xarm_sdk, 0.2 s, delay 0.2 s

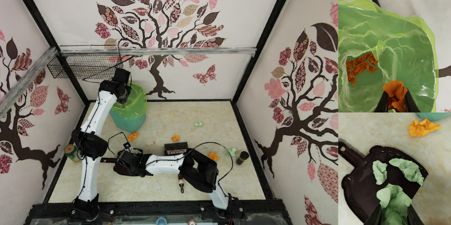R 234 135 68, 52 35 -78, 55 -83 -1, 34. L 545 197 268, 64 15 -75, 73 -44 52, 20. Camera -127 -53 901, 65 -1 -76, -2 -100 0
right.set_servo_cartesian([233.7, 134.7, 68.3, -179.4, -38.6, 33.1])
right.set_gripper_position(315)
left.set_servo_cartesian([545.2, 196.9, 267.6, 145.2, -23.2, 74.0])
left.set_gripper_position(183)

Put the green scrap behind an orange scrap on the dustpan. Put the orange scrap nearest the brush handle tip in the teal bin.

right.set_servo_cartesian([254.6, 146.2, 22.0, -179.9, -40.5, 31.4])
right.set_gripper_position(254)
left.set_servo_cartesian([571.0, 199.4, 189.1, 161.5, -30.2, 51.5])
left.set_gripper_position(121)
